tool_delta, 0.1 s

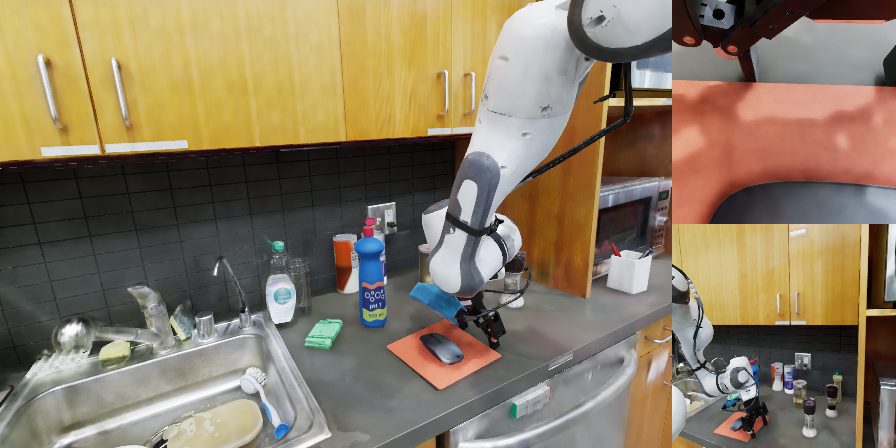R 300 440 680, 31 95 11, 37 -1 -93, 87. Camera 441, -2 21 98, 100 8 0

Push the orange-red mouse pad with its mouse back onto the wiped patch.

R474504496497502502499
